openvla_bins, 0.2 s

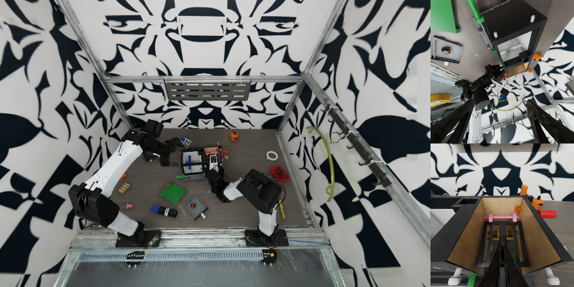R -14 116 924, -12 -58 81, 99 -8 8, 6. L -166 62 765, 62 36 70, 15 -93 34, 89. Camera 891, 1 -63 -77

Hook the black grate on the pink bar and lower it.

127 132 131 138 126 129 0 128 128 128 128 128 128 252
